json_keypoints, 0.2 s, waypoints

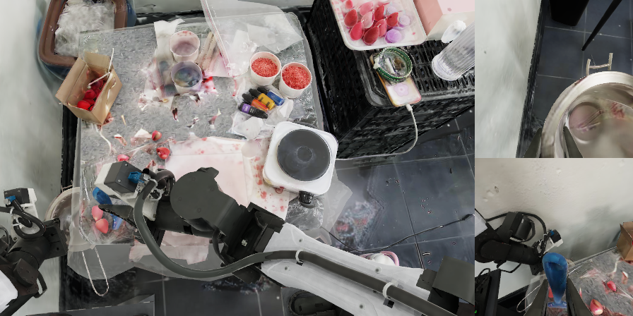R 216 157 172, 27 93 -27, 93 -32 -18, 16. L 221 346 -51, 58 6 -82, 14 -99 2, 19. Camera 118 1 682, 28 -8 -96, -10 -99 5
{"right": {"points": [183.9, 45.7, 203.8, 199.1, 162.6, 174.9, 233.0, 150.9, 168.5]}, "left": {"points": [152.3, 338.4, 46.6, 224.1, 326.7, -50.7, 218.7, 364.9, -51.7]}}

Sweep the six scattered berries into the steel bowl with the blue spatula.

{"right": {"points": [197.5, 57.3, 204.7, 210.0, 172.9, 173.3, 229.1, 168.1, 169.7]}, "left": {"points": [152.1, 338.2, 46.5, 222.6, 335.4, -51.2, 219.7, 355.8, -51.7]}}
